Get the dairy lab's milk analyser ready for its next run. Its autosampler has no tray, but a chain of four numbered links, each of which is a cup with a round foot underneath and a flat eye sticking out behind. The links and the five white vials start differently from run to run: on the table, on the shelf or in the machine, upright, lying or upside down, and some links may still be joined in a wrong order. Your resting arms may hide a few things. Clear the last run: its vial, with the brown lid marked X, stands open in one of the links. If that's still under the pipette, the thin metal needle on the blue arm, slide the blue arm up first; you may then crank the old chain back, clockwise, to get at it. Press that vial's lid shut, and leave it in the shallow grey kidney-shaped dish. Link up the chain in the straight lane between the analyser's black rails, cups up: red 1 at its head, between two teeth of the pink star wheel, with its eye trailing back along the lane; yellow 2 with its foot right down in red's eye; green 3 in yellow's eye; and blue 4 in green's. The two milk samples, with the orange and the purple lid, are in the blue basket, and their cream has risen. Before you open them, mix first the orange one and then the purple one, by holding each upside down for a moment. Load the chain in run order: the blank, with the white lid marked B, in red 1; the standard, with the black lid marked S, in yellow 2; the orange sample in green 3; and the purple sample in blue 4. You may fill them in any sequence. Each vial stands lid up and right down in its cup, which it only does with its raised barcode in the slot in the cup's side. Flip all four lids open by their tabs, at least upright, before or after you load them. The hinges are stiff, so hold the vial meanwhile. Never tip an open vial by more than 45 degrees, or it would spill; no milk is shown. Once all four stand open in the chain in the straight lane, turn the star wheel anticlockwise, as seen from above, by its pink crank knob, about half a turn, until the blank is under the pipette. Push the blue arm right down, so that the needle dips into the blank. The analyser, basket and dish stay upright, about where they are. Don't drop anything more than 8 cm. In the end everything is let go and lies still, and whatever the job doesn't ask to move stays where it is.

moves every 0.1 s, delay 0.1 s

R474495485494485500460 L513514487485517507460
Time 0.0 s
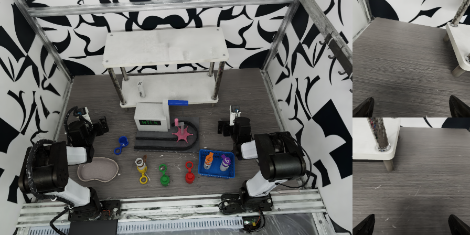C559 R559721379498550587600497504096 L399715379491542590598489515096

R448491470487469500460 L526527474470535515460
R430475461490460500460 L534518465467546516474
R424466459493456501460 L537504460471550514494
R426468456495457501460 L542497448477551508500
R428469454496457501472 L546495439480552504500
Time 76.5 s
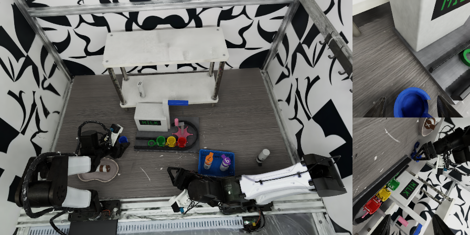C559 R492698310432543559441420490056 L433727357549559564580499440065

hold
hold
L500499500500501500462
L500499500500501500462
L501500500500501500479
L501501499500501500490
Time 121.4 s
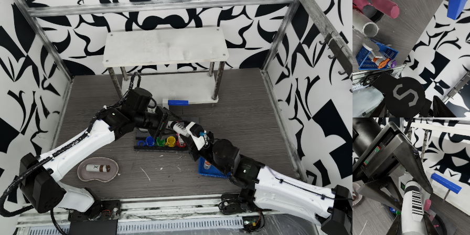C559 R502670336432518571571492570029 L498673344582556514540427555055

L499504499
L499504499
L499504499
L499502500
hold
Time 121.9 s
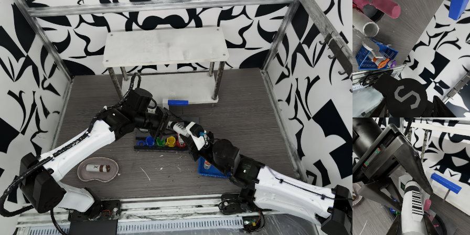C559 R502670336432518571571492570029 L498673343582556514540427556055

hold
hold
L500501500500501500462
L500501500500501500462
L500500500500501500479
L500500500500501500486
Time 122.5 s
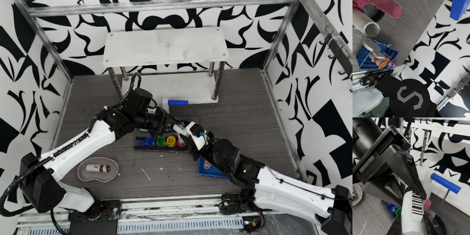C559 R502670336432518571571492570029 L498674343582556514540428556033

L500500500500501500486
L500500499500501500486
R500500500500500500518
R500500500500500500518
R500500500500500500514
L500497499
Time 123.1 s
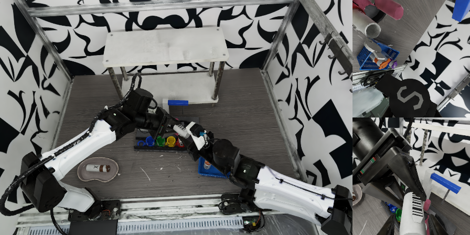C559 R502670336432518571571492570045 L498675344581557514541428556033

L500496499
L500496499
R506501487501496497500 L500496499
R512502474502492494500 L500496499
R518502475504492493500 L500496500
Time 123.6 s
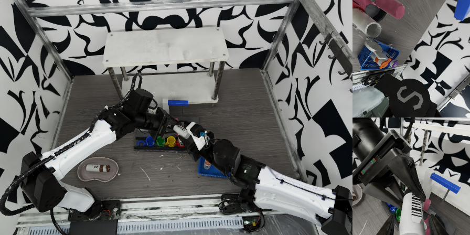C559 R502670336432517571571492570046 L499675343581557513541428556033

R521506484505494492500 L500496500
R505510486508489490500 L500496500
R489511481511482488500 L500496500
R483514487521476483500 L499497497519515499490
R486515496530473481500 L499499495538529498490
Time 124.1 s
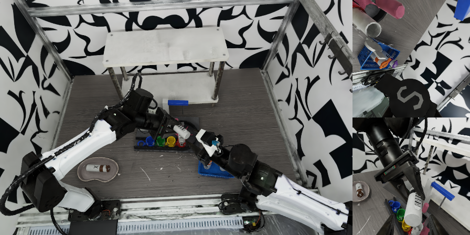C559 R507663327423509563560480577046 L499675343581557513542428555033

R492515506539474480460 L499501492553540497490
R490511504545471479460 L498502493561544495490
R489505498550468481475 L498502494563544494490
R491500496553468483500 L498501495563542492490
R493500496556470485500 L498501494562540491490
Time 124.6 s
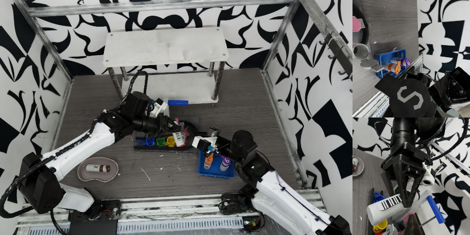C559 R506668335412506546532435569000 L498677340586551504551415486033

R494500496558471487500 L498501494562539490490
R494506498556473488500 L498501494562537488490
R495510502554476490500 L497501494563536487490
R495516506543480492500 L496503494562534486490
R494516509533484495500 L496502494561532486490
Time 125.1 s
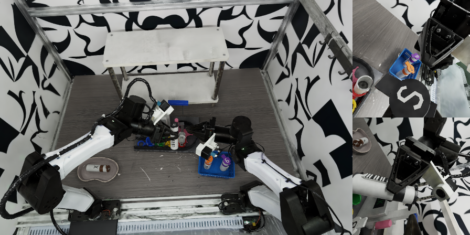C559 R505674341402502520504403526000 L496681338590543495521446418033

R496509504522489497500 L496504495551526488490
R498504499514493499500 L496505496541521490490
R500499496508496500500 L497503498527514493490
R501500497504498500500 L498501499516509495490
R501503499 L499501499509505496490
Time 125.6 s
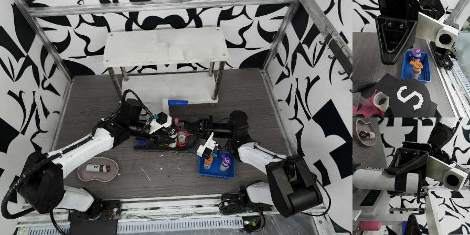C559 R503676343400500509500400501000 L495683337592537491493493401033

R501505500 L499502499504503497490
R501505500 L499503500502502498490
R501505501497500499500 L499502500
R500505500497500499500 L499502500
R500505500497500499500 L500503500
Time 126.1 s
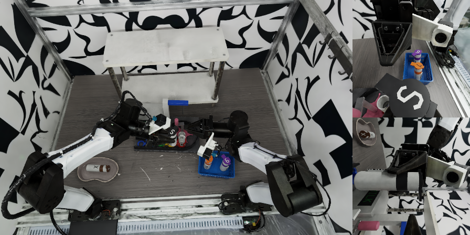C559 R504676343400500509500400500000 L494682337593535490489499401033

R500504500 L500503500
R500503500 L500502500
L500502500
L500502500
L500502500
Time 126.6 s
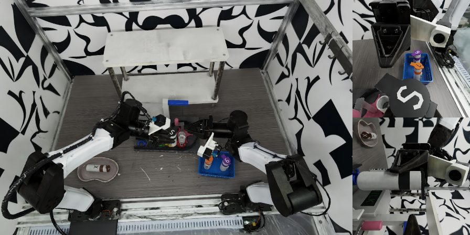C559 R504677343400501509499400502000 L494682336593535489489500401033

L500502501
hold
hold
hold
hold
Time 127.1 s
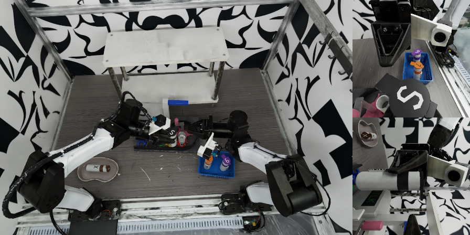C559 R504677343400501509499400502000 L494683337593535489489499401033

hold
R489499500500498500500
R478498500500496500500
R471497501501495500500
R471493503502496501500
R477493505503498501500
R486493504503500501500
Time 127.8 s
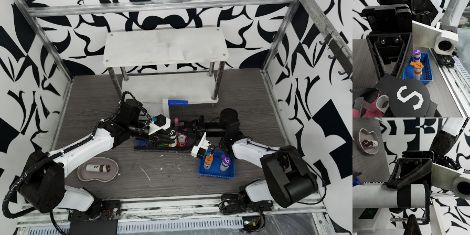C559 R496678342400502501498400504000 L494683337593535489489499401033

R493493504503501501500
R497487502504502502500
R498481500504501502500
R497475498504501502500
R496469495503500502500
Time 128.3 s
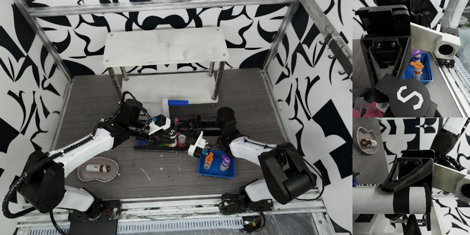C559 R494677343400502501498400504000 L494683337593535489489499401033

R497476496
R497480497503500502500
R497481498505500502500 L500502500
R497481497505500503500 L500502500
R497481497506500503500 L500502500
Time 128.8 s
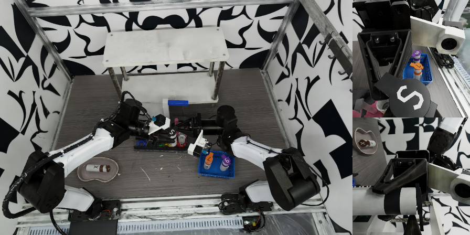C559 R494675342400504502497400506000 L494682337593534489488499401033

R497481497506499503500 L500502500
R497482498506499503500 L500502500
R498485498505499503500 L499502501
R499491499503500502500 L499502501
R499493499 L499502500
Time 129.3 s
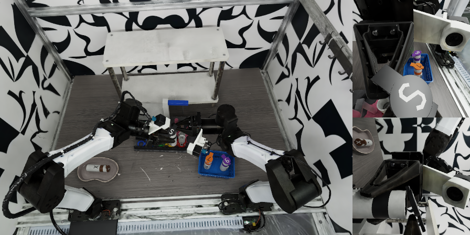C559 R493672342400502503498400503000 L494682337593534489488499401033

R500495500
R500495500
R500497500
R501498500
R501498500
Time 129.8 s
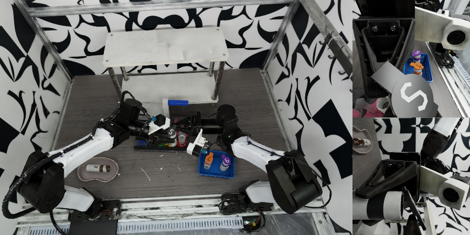C559 R493670342400501503499400502000 L494682337593534489489499401033

R500499500
hold
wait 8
R499501493499497499500
R498500486499495499500
R495498480498494498500
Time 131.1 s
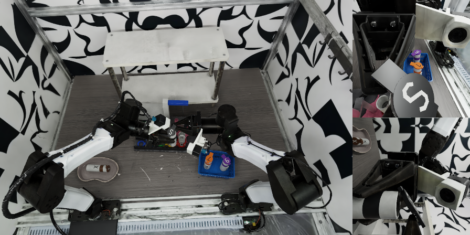C559 R493670342400500503500400501000 L494682337593535489489499401033

R492497476496493498500
R490500473495493497500
R489503473495493496500
R488510474493494495500
R488516475492494494500
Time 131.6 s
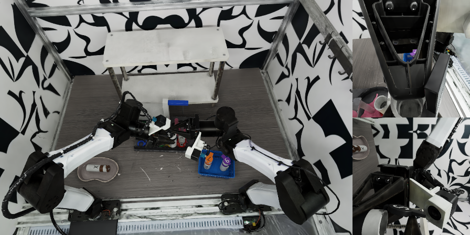C559 R490665335400500500500400501000 L494683336593535488488498401033

R487521476491495493500 L501498502
R487524477491496493500 L501497502
R491524482492496493500 L501497503
R495526488492497493500 L501496503
R499528496491499493500 L501495501
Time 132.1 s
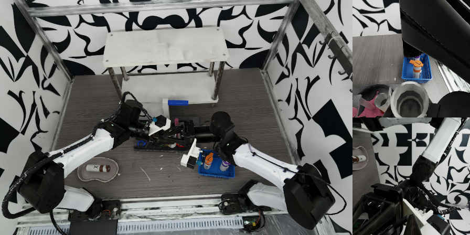C559 R486663327400500495499400501000 L494684336592537490490498401033

R501528499492500493500 L502495499
R505523512492503494500 L502495499
R509519524493506494500 L501495499
R516513527494507495500 L501496499
R520509525495506496500 L501496498
R518505517497503498500 L501496498
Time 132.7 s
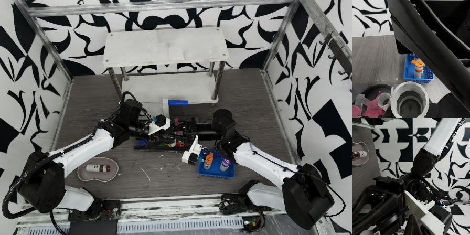C559 R488664332400502500498400503000 L494684337593536491491499400033

R517503508 L501498498
R515501503499499499500 L500499498
R514500500
R512501500499499499500
R511504501
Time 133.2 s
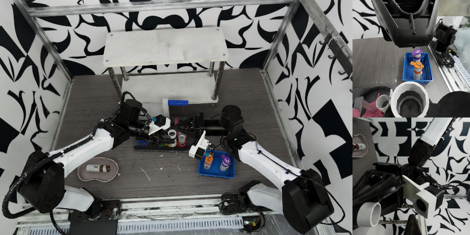C559 R495662336400500503500400501000 L494683337593535489489499401033

R510505502
R510505502498499499500
R509505501
R507506501
R505506501497500499500
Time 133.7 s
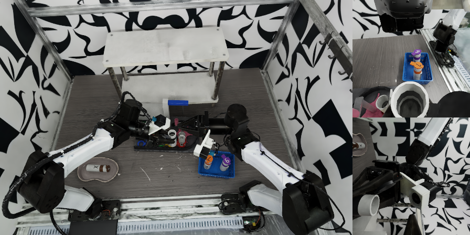C559 R498660336400500502500400499000 L494683337593535489489499401033

R503507501497500499500
R502508502496500498500
R502509503496500498500
R502509503496501498500
R502508503496501498500
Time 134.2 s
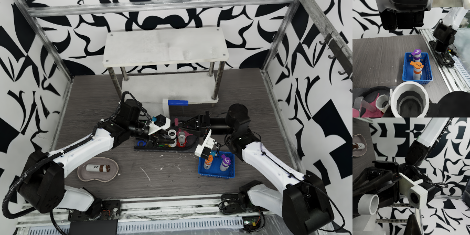C559 R499660336400499501501400499000 L494683336593535489489498401033

R501508502497500499500
R500507501
R500506501
R500505500
R500503500
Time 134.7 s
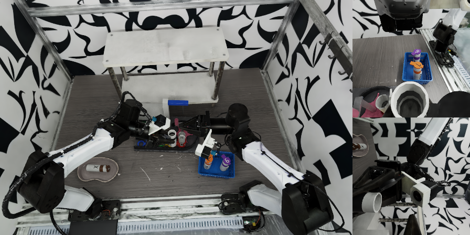C559 R499661336400500502500400501000 L494683336593535489489498401033

hold
hold
hold
hold
hold
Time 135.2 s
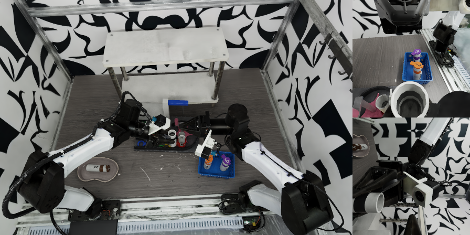C559 R499662336400501501499400501000 L494683336593535489489498401033

R507521509482514493540 L486497526504482498490
R515543517465528486540 L471495551508464496490
R521555518459535482540 L475512557506457496490
R523559517459537480521 L489526552503459496490
R524564515462536478514 L508538536500471498490
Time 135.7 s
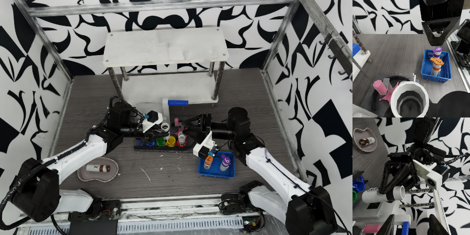C559 R503669339403513521493404525051 L487685347593534516516503401033

R525567511464534477500 L516543523498480499490
R528563509468534475500 L512533515500487498490
R531558508472534474500 L505522511502490497490
R529549508478532473500 L499518508502493498490
R527539510483531472500 L498520504500495499490
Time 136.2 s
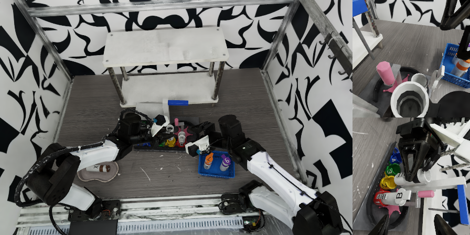C559 R510692342426552543485426565060 L491700352588536531533501406033

R517528509489524474500 L498517502499496500490
R509519507493518477500 L497514500499497500490
R506508506497512485500 L498508500500497499490
R506500505500508492500 L498506500
R506495504501505496500 L498508500
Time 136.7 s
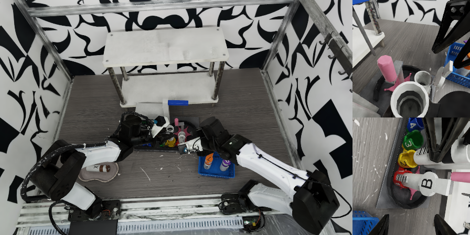C559 R513704344454576547482441578060 L491703353588536533535501406033

R502492502502502498500 L497508499499497500490
R500492501 L498508499
R499491501 L499504500
R498491501
R498493501
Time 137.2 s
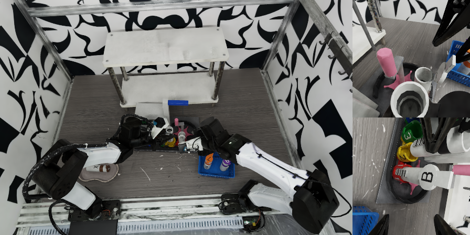C559 R515703344458577549483441579060 L491705353587536535537500407033

R499496500
hold
hold
hold
hold
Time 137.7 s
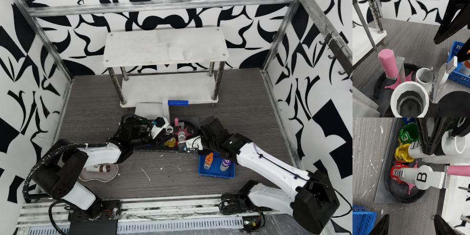C559 R514702345458576549483440578060 L491704353587535535538500407033

hold
L501503498
L501506498500499500490
L502508498
L501505500
L501500502
L500499502
